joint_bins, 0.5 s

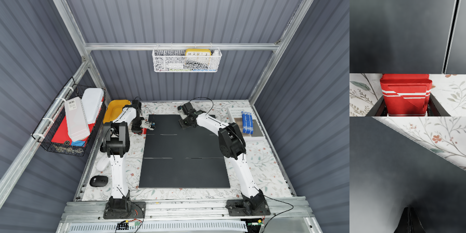R joints 30 139 113 -33 1 0, 511 -10 31, 44 25 -86, 49 -87 0, 0. L joints -2 132 105 -56 -2 94, 472 291 20, 12 1 -99, -99 9 -12, 51. Camera -113 67 887, 63 -2 -78, -2 -100 1

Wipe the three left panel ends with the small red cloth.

129 122 128 132 128 128 0 131 123 119 128 129 130 128
